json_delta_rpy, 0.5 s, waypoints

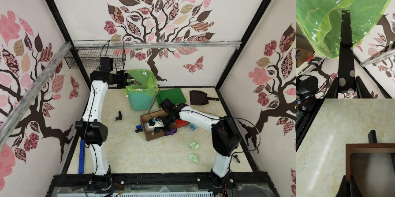R 255 18 117, -21 62 -76, 95 30 -3, 7. L 481 157 340, 49 -66 -57, 78 3 63, 28. Camera -124 62 889, 64 0 -76, -2 -100 -1

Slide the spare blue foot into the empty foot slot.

{"right": {"position": {"x": 0.0, "y": 0.1, "z": 0.0}, "grip": 0.00}, "left": {"position": {"x": -0.2, "y": -1.4, "z": 0.5}, "rotation": {"roll": -0.6, "pitch": -0.1, "yaw": -0.2}, "grip": 0.65}}
